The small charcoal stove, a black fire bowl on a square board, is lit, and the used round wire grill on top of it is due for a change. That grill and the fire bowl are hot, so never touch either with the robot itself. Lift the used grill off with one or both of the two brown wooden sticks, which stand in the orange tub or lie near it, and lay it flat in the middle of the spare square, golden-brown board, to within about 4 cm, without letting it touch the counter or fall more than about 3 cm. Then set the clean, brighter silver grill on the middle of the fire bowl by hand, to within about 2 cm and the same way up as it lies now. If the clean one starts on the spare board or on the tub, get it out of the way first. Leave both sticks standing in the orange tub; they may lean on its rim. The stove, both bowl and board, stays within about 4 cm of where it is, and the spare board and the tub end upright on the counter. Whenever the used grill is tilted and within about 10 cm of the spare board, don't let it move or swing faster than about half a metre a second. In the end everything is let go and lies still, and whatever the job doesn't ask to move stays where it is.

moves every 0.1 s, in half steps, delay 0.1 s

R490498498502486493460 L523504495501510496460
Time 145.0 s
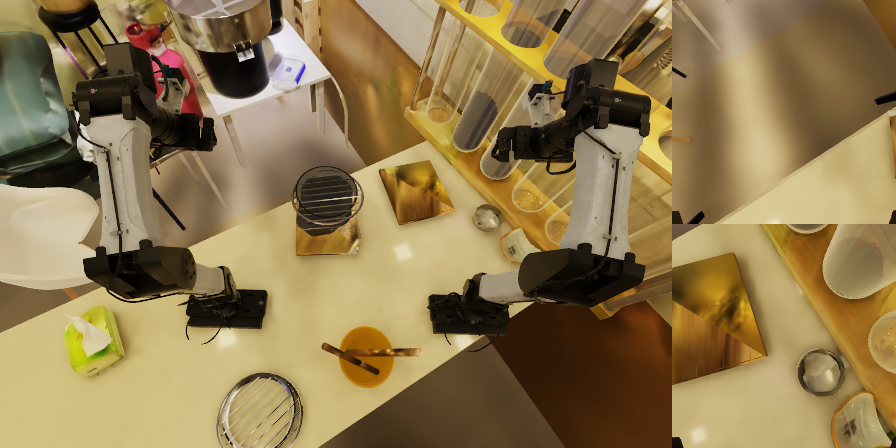C563 R599641364500589545600500499094 L423638370502587549600501494095

R483496497504472487460 L543508489500520492460
R469492494509458480460 L588514473502542484477
R455486491515450478477 L624514458505558476500
R430476487526442478487 L661520434509578469500
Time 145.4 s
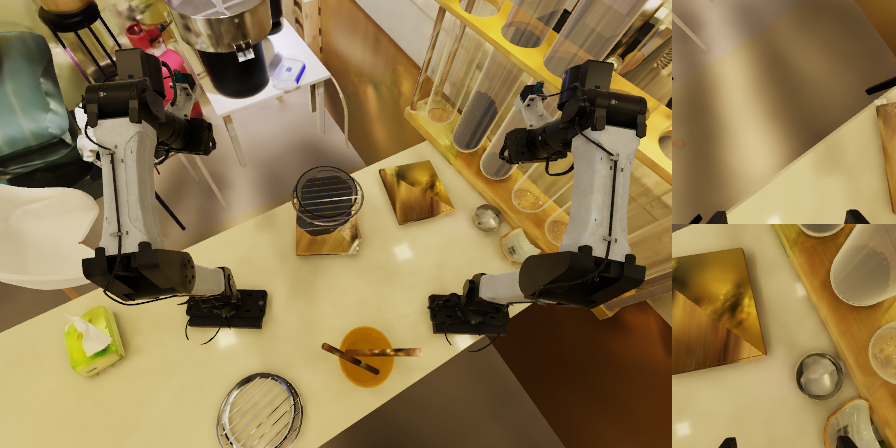C563 R595641364498589546599495514035 L432642367513588546598496480053

R411468486533438479500 L681520417512590461500
R377462477545440495500 L690520403515600455500
R355454470554442509500 L689516396516606451500
R335452453553450535500 L679512383521612447500
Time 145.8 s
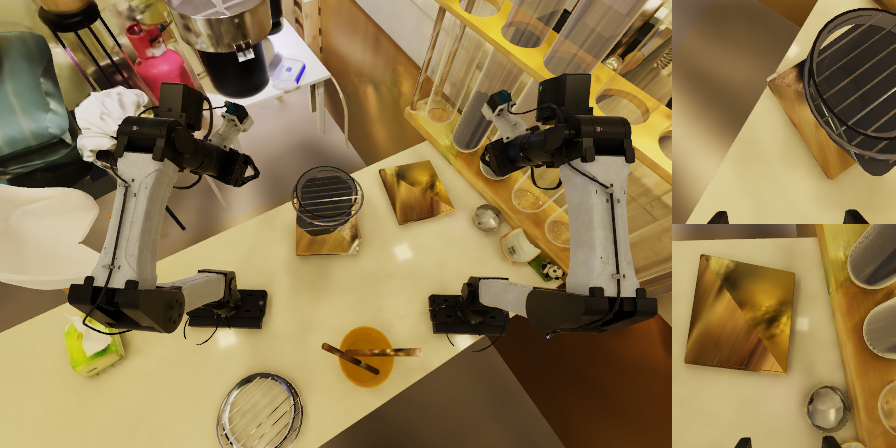C563 R580638359488581557590485541033 L456647354544582536580483442053

R326444446550456557500 L672508373524616444500
R334452435535460571500 L652506361527618438500
R346458429523460575500 L637504351529618435500
R378470434512464564500 L610510349528612434500
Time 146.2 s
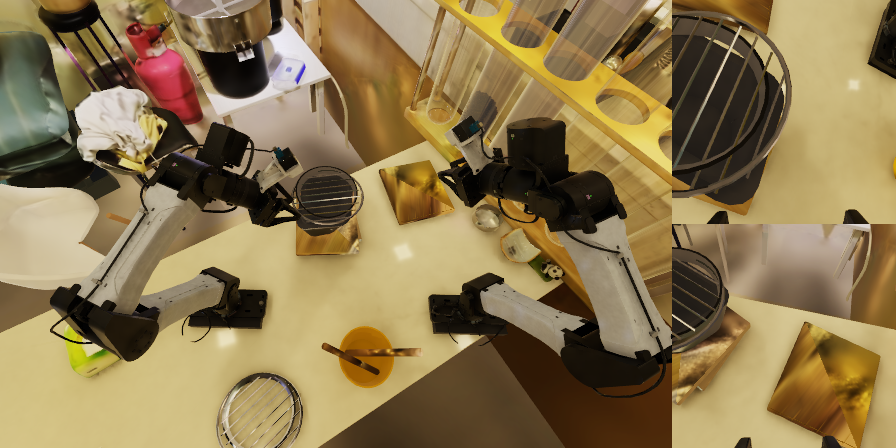C563 R550635344448558563574494567033 L483656330576565500521475406053

R399480439505468551500 L593514346525608434500
R436496454499476531500 L565530343515602438500
R460506461500480517500 L547544335508598442500
R481500480501490510500 L518552349499582459500
